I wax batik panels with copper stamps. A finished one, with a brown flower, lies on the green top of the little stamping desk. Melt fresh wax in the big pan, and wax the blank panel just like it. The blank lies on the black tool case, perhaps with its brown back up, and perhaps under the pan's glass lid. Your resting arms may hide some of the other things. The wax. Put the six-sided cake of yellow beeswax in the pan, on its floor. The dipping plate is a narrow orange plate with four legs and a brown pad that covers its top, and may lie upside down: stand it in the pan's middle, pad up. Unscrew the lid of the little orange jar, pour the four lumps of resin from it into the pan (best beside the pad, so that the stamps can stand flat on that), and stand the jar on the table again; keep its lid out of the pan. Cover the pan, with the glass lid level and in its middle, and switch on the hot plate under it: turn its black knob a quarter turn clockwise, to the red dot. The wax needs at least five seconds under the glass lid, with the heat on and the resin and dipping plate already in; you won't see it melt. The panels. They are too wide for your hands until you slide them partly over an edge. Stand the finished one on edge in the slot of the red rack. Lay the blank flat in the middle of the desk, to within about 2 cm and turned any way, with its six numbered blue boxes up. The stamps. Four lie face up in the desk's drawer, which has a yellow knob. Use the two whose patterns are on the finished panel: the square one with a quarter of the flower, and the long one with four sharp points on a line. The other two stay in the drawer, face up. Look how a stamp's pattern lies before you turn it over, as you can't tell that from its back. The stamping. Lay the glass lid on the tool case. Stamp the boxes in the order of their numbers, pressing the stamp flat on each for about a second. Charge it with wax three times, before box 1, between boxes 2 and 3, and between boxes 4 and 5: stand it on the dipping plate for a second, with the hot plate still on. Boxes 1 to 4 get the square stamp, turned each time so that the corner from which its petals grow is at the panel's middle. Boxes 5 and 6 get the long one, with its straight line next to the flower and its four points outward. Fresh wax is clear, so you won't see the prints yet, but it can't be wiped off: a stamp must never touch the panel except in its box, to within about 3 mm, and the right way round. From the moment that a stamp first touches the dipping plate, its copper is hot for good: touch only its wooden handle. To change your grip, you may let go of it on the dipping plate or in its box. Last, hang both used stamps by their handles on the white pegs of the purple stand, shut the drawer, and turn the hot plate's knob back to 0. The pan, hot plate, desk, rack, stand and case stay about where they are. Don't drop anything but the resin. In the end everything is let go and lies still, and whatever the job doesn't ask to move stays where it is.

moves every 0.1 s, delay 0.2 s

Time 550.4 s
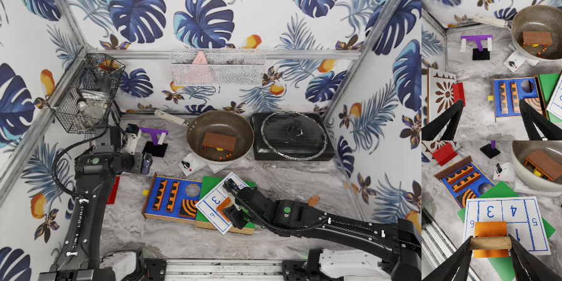C551 R515687325452573548572502569056 L437662359512578561598500481087

R501505499
R501504499
R501503499
R501503499
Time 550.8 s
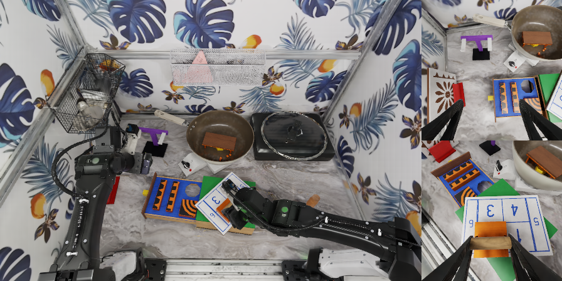C551 R515688325453574548572501569056 L437662359512578561598500481087

R501503499
R501503499
R501503499
R501503499
R501503499
R500503499
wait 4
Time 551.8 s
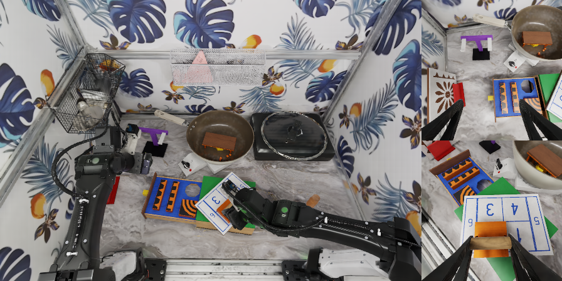C551 R515689325454575548572501569056 L437662359512578561598500481087

R499503500
R499505500499500499490
R499507500
R499507500499500498490
R499504500
R499502500
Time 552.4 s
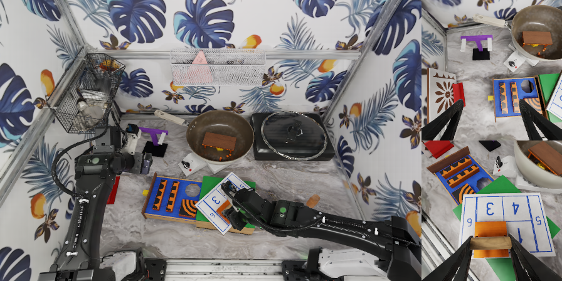C551 R515691325455575547572500569056 L437662359512578561598500481087

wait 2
R502503498499500498490
R503505497498500497490
R505508496497500496490
R506510495497500495490
R506510496497500495490
R506511496497500495490
R506511496497500495490
R506511496497500495490
R506511496497500495490
R506511496497500495490
R506510496497500495490
R506510496497500496490
R501503499499500499490
R497496502501501502490
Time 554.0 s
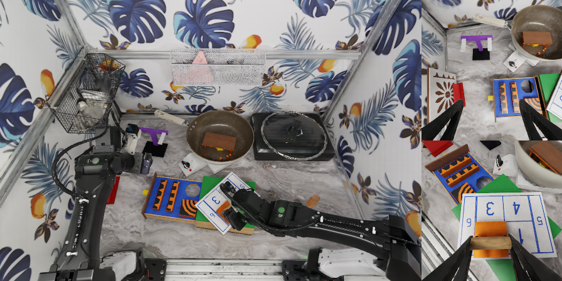C551 R515691325455576547572500569056 L437662359512578561598500481087

R496487503502501505490
R495478503504501508490
R496464503506501512490
R498450502508501517490
R504443511508506516490
R509443520506512514490
R505451533504515510490
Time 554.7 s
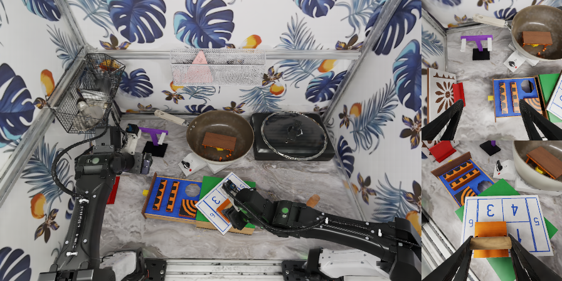C551 R515686325451572549572502569056 L437662359512578561598500481087

R501456544504516509490
R497462545503514509490
R498470546503513507490
R499473547503513507490
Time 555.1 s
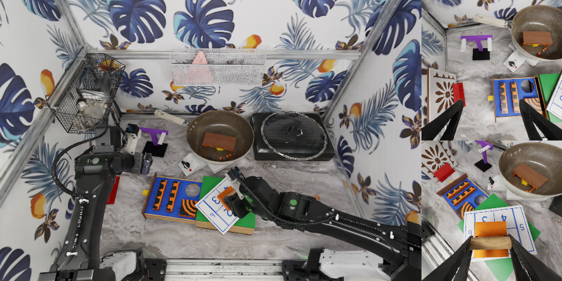C551 R516677333453568555579505561056 L437662359512578561598500481087

R499473549503513507490
R499474538503510507490
R499475538504510507490
R499476540504510506490
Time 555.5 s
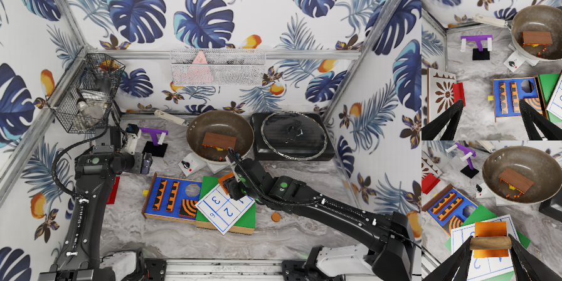C551 R517676347461570560586505550056 L437662359512578561598500481088

R500476549503512506490
R500477539504510506490
R501478538504511506490
R502479540504511505490
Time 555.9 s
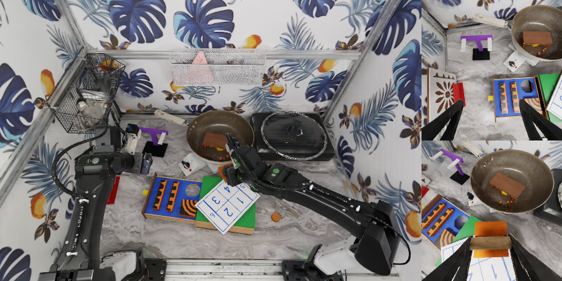C551 R517675359467570563591505542056 L437662359512578561598500481088

R502478550504514505490
R504479541504512504490
R506481539504512504490
R506482541504513503490
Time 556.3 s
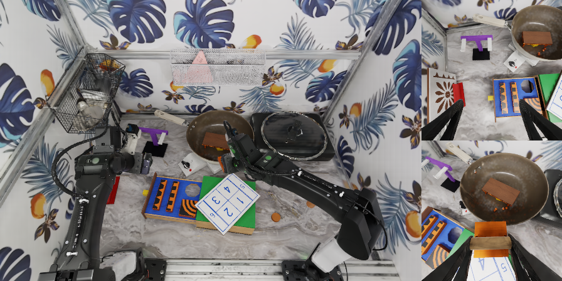C551 R517676370473572564594505533056 L437662359512578561598500481088

R505482550504515503490
R507482540505513503490
R508485538504513502490
R509486539504514502490
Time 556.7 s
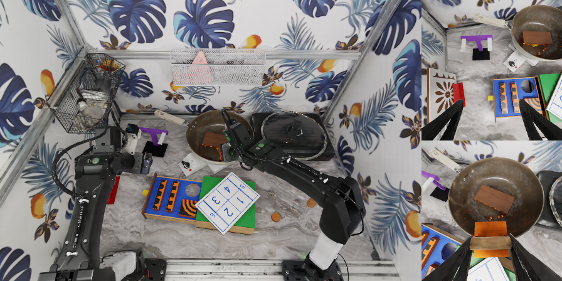C551 R517677381480573566597505524056 L437662359512578561598500481088

R507486550504517502490
R509486538504514502490
R511492535503516501490
R511495535503519501490
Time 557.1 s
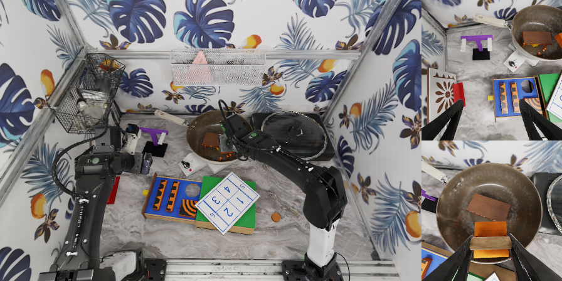C551 R517679393487574566599505514056 L437662359512578561598500481088

R509494541504521501490
R508501538504518501490
R508503529504514501490
R506500524505511501490
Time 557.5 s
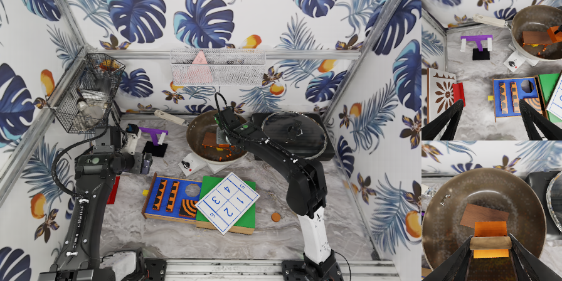C551 R517683403497575567600504501056 L437662359512578561598500481088

R506490518506509502490
R505488515506507502490
R506488512505506501490
R505489512505505501490
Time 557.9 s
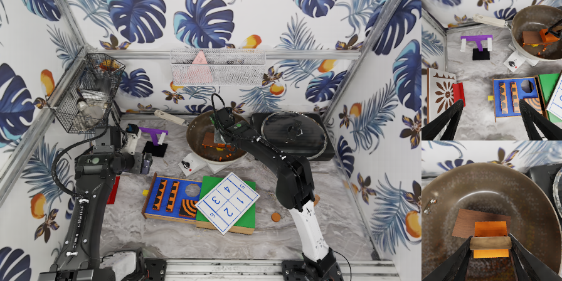C551 R517690408502576565600502494056 L437662359512578561598500481088

R505492511504505501490
R505493510504504501490
R505490510505504501490
R505489510505504501490
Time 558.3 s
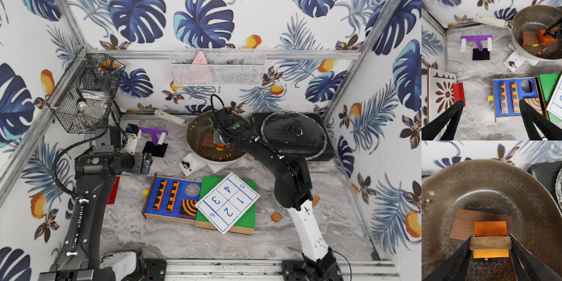C551 R516692408503577564600502493056 L437662359512578561598500481088

R505490510505504501490
R505491511505504501490
R505490511505504501490
R505488510505504501490
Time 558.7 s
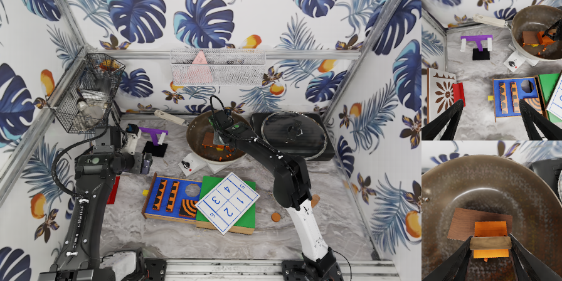C551 R516694408504577563600501493056 L437662359512578561598500481088

R505485510506504501490
R505483511506504502490
R505483511506504502490
R505483510506504502490
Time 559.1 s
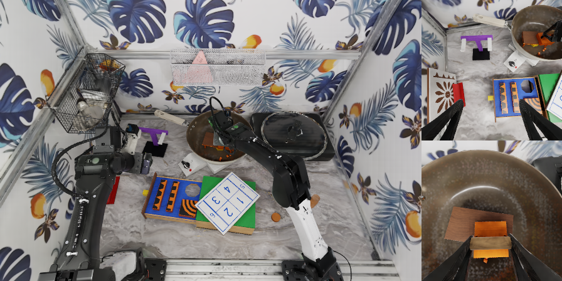C551 R516695408504578563600500493056 L437662359512578561598500481088

R505484510506504502490
R504487508505503501490
R502489506504502501490
R499491503
R498495501
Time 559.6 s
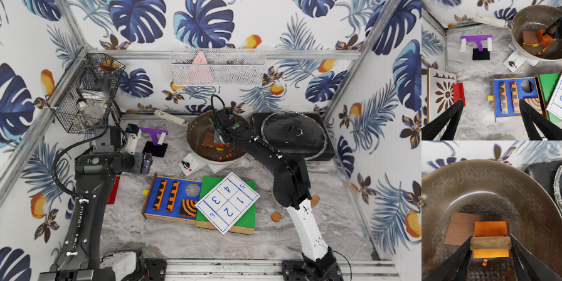C551 R518693410506576565599501490056 L437662359512578561598500481088

R499497500
R499498499
R499498499
R499498499
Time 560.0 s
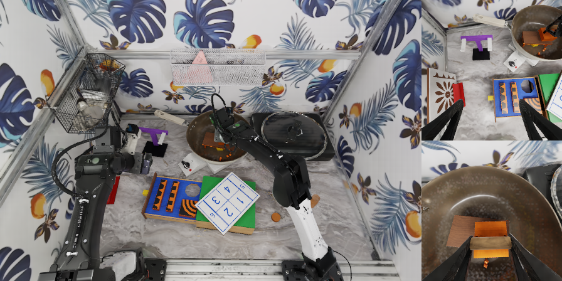C551 R518691411506574567599502489056 L437662359512578561598500481088

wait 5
R500501499
R500504499499499500490
R500506500
R500509499498499499490
R499511499497499499490
R499514498497499498490
R499516498496499498490
R500518498496499498490
R500518499496499498490
R500518498496499498490
R499518498496499498490
R499518498496499498490
R499518498496499498490
R500518498496499498490
R500517498496499498490
R500513498497499499490
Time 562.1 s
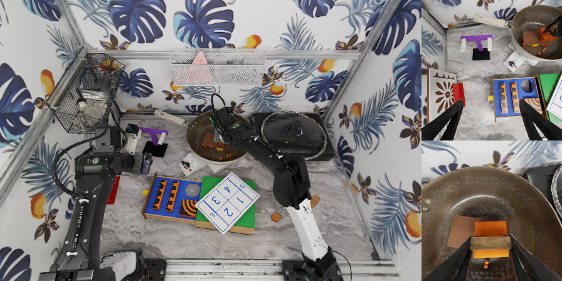C551 R518692411506574567599502489056 L437662359512578561598500481088

R500507498
R500503498
R501502499
R501502499
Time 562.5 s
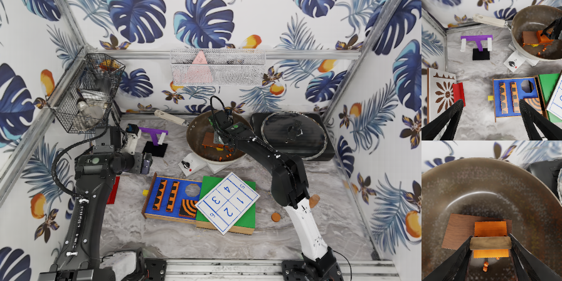C551 R517695411507576565599501489056 L437662359512578561598500481088

R501502499
R501502499
R502501499
R502502499
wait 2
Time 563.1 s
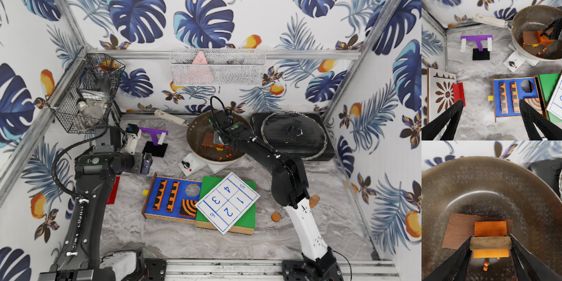C551 R517696411506576565599501490056 L437662359512578561598500481088

hold
R501499500500500499532
R501500500500500499532
R501491500501500500528
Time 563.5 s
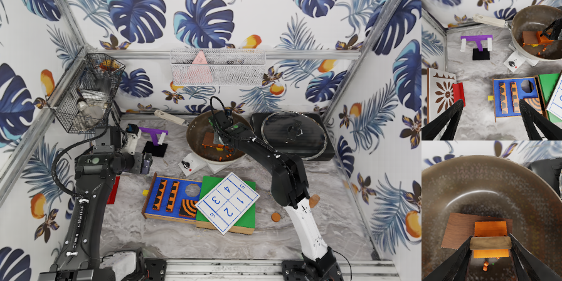C551 R517696411506576565599501490057 L437662359512578561598500481088

R501482500503500502500
R501467499505499504500 L508500511502497501500
R501453498507498506500 L515500522504494501500
R500452498507498506500 L513500521504494501500
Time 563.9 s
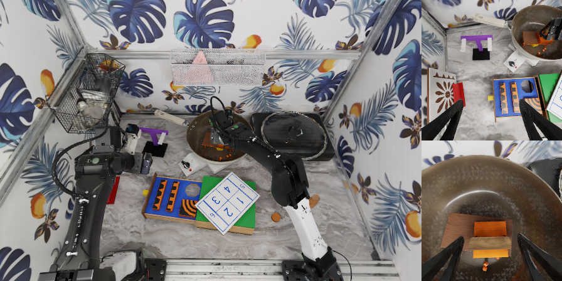C551 R518696411507576564599500490087 L437662359511578561598500482088

R506446497508493508500 L518503522503495501500
R513449495507488509500 L523504521503496501500
R519450495506485509500 L533507523502497500500
R511454500507488509500 L524504518502497500500
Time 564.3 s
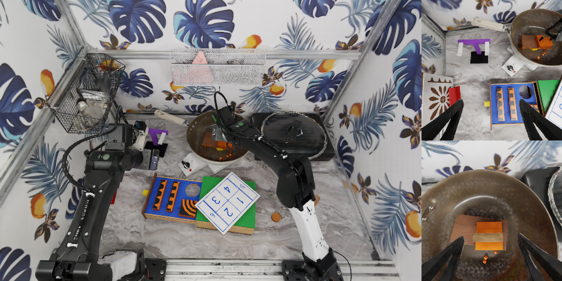C551 R520688409502575567600504493087 L444663364510578562599501483088

R510457498510486508500 L523502518503496500500
R513465492511484507500 L527499519504496500500
R520468486512481506500 L535500523504497500500
R512464495512486507500 L526497519504498500500
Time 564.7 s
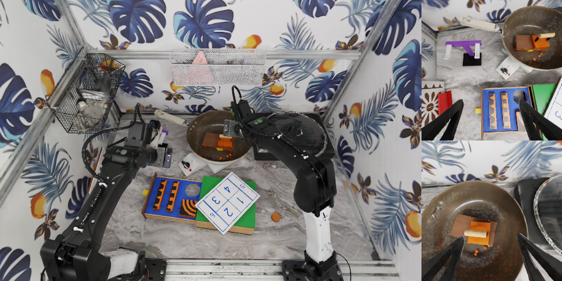C551 R529680408492573568600509502087 L454667368510579561598501482088

R512458496515485507500 L524495520504496499500
R511459492516483506500 L527494520505496499500
R518466482515480504500 L536495524505497499500
R521462480515479504500 L542499523504498500500
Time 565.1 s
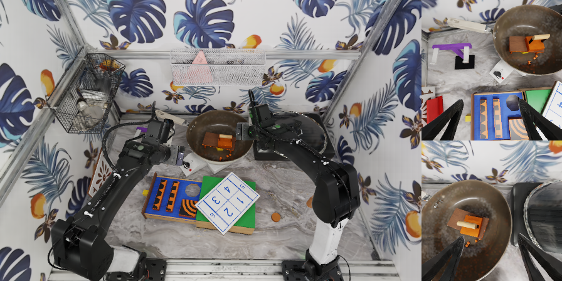C551 R538677403482569570598511514087 L463669372511579560598501481088

R520459479516478504500 L540500523503497500500
R515460477515477503500 L538499522503496500500
R513464473514476502500 L536499521503495500500
R513467470513475501500 L536499521503495500500
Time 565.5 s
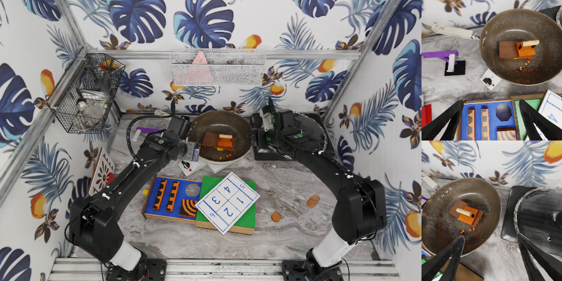C551 R549672396471564571595511530087 L477671378511579560598502479088

R515470467512475500500 L536501520503495500500
R505475475509480500500 L524500514503496500500
R503478471508480500500 L524502514502496501500
R504482465506478500500 L527502516502495501500
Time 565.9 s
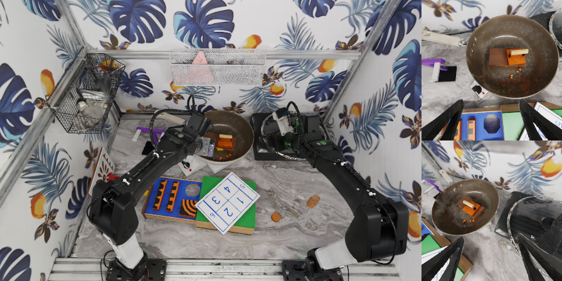C551 R559665388459557571588507546087 L490673383511579561598502480088

R510483458506477500500 L536502520502495501500
R514479468507484501500 L538508518501495501500
R510479479507490501500 L535511518501494501500
R507481488506495501500 L531512518501493501500
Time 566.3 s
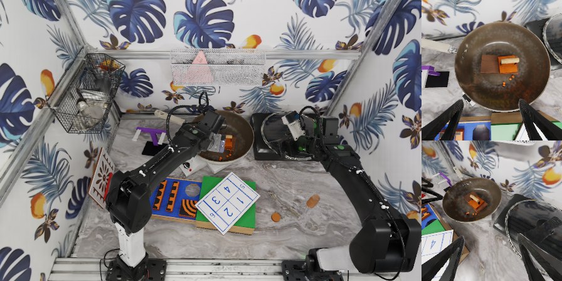C551 R565662380450554567581503558087 L501674389511577563598501482088

R502487492504496501500 L528514522502493500500
R498488493503497502500 L525514523503494499500
R493489494503496502500 L521514523503495499500
R493489494502496502500 L514509516503496500500
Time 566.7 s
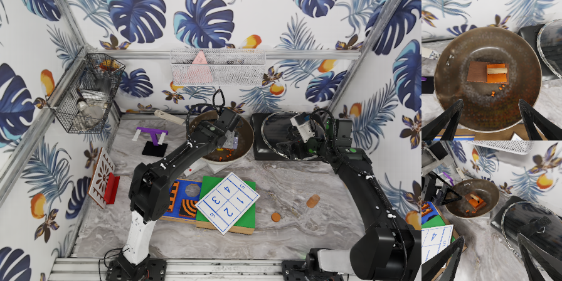C551 R569659378449552568580500560087 L512678395510576564599499485088

R493490494502496502500 L511509514503497500500
R493490494502496502500 L508509513503498500500
R494489496503497502500 L508510514503499500500
R496491497502498501500 L507512514
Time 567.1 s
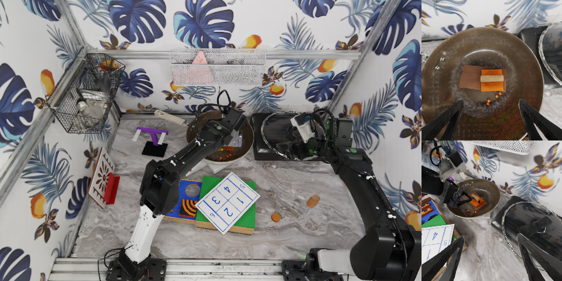C551 R569659377448552567579500561087 L516682400509576564599498488088

R497494499 L506510512
R499497501 L506506510
R500497501 L504505509
R501497502 L502506508501499501500
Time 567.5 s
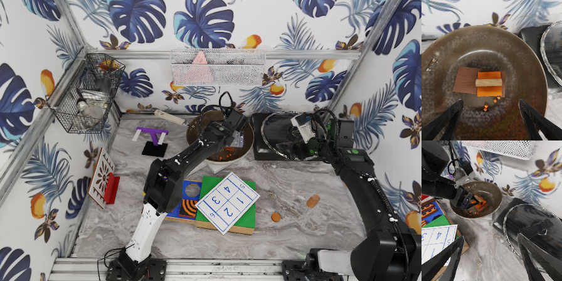C551 R568657376446550567578500563087 L518686403509576565599498488088

R500498502 L500508508
L499510508
L498509506
L498506506
